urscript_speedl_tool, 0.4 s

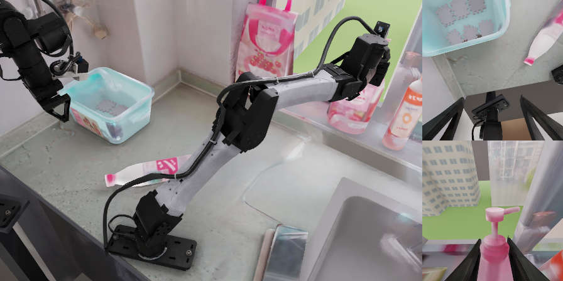R 425 540 859, 53 21 82, 83 3 -55, 40. L -386 585 714, 9 99 7, 65 -1 -76, 91. Camera 762, 0 70 71, 100 0 0

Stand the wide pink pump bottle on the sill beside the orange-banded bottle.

speedl(in_tool([-0.047, 0.000, 0.011, -0.01, -0.03, 0.00]), a=5) # right
rq_move(255) # right
speedl(in_tool([0.000, 0.000, 0.000, 0.00, 0.00, 0.00]), a=5) # left
rq_move(2) # left
